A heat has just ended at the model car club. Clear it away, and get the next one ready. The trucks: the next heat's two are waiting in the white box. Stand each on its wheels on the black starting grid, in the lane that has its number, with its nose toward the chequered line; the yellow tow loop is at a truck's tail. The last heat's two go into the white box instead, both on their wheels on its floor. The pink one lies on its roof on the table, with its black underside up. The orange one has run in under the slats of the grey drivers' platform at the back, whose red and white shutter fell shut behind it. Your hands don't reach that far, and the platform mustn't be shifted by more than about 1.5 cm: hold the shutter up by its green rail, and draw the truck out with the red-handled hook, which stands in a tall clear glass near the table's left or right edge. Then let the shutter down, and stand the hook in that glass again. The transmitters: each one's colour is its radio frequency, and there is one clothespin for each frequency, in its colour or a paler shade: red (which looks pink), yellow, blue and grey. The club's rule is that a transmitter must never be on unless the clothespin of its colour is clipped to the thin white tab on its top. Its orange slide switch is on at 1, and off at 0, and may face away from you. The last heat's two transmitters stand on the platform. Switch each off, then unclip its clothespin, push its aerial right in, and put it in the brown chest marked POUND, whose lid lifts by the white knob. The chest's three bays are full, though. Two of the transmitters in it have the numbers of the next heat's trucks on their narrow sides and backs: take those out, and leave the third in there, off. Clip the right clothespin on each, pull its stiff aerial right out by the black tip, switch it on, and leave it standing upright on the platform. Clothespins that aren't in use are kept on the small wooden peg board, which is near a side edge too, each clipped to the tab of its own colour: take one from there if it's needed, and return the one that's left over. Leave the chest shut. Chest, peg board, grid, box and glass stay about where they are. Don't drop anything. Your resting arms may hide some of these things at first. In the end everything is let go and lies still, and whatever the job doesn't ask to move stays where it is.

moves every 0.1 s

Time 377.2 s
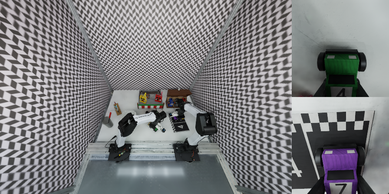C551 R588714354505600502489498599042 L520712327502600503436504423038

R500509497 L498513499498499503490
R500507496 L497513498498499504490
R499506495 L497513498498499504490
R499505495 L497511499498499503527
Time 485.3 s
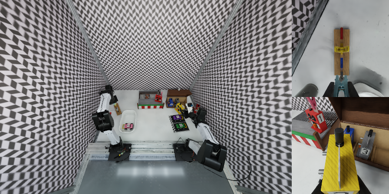C551 R592685362461543581591508540034 L411682382484594530588500547018

R538496518513518496490 L500498501
R540497519513519495490 L500498501
R541494520514519494490 L500498501
R540491521514518494490 L500498501
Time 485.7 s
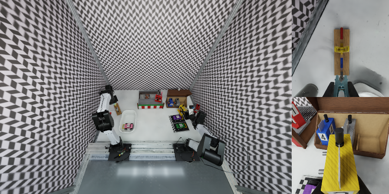C551 R602696363476546586597508523034 L411682382484594530588500547018

R532482519515514494490 L500498501
R529477519516512494490 L500498501
R526475518516511493490 L499498501
R525477517514510494490 L499498501
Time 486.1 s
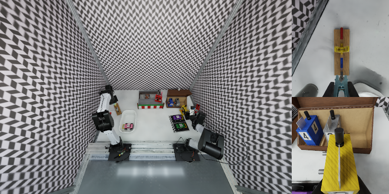C551 R609700365486545588599506512034 L411682382484594530588500547018

R523477516513509494490 L500498501
R521475515513508494490 L500498501
R519474515514507494490
R517475514513506495490
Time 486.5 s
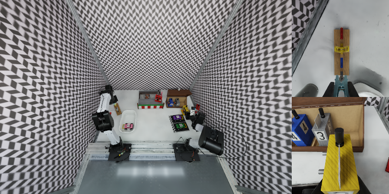C551 R612703366492545589600505506034 L411681382484594530588500547018

R516475513513506495490
R516475513513506495490
R516474513513506495490
R514472513512505495490
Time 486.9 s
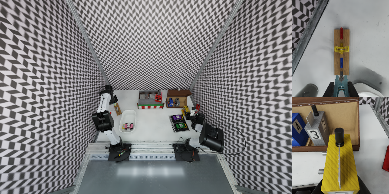C551 R614705366496545589600505502034 L411681382484594530588500547018

R512470513512504495490
R510469513512502495490
R509469513512502495490
R508469513512502495490
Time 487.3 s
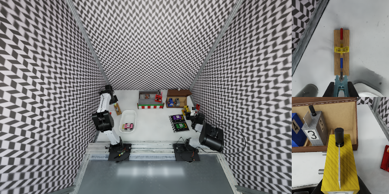C551 R615704366497544590600505501034 L411681382484594530588500547018

R508469513512502495490
R507470512512501495490
R507473510510501496490
R505477509508500496490
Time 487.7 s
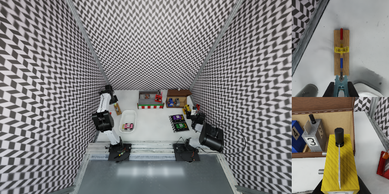C551 R616701368499539592600503500034 L411681382484594530588500547018

R503482507506500497490
R502489504504500498490
R501497501
R500502499
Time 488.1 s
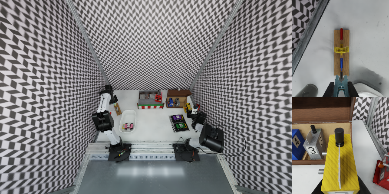C551 R617696369500534594600500500034 L411681382484594530588500547018

R500503499
R500503499
R500503499
R499503499
R499503499
R499503499
R499503499
R499503499
R499503507
R499504515
R500504528498501500490
R499502539
